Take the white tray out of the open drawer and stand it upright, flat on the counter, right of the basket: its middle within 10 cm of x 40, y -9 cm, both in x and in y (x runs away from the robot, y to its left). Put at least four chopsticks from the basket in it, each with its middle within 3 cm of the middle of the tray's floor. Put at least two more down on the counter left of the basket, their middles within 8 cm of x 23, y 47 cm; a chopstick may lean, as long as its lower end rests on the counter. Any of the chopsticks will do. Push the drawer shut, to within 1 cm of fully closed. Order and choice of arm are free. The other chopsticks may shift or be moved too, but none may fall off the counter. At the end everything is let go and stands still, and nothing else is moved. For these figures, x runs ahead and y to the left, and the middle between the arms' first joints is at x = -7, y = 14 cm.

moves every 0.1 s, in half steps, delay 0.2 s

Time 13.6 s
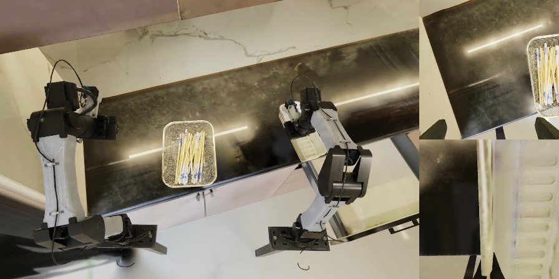C563 R580726370493598520596501527004 L418675346504589545600498496093

R428528544496528498496
R444530531494524498496
R447532529494526498496
R444534533494528498496
R434534540494528498496
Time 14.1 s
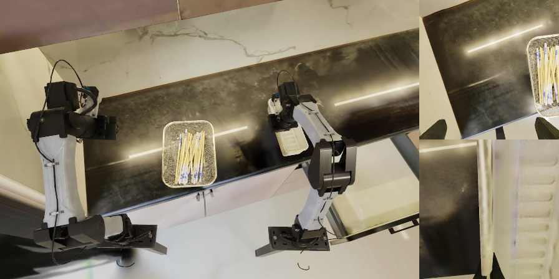C563 R567727377495598521599502517004 L418675346504589545600498496093

R443534529494524498496
R459546522494522496496
R473552517496518496496
R477558515494516496496
R479556515496514496496
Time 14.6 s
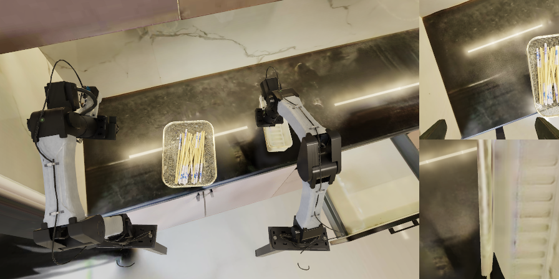C563 R556729383497598521600502506004 L418675346504589545600498496092

R485552513496510496496
R490548509498508496496
R494546508498506496496
R496548504496506496496
R498556498494504494496
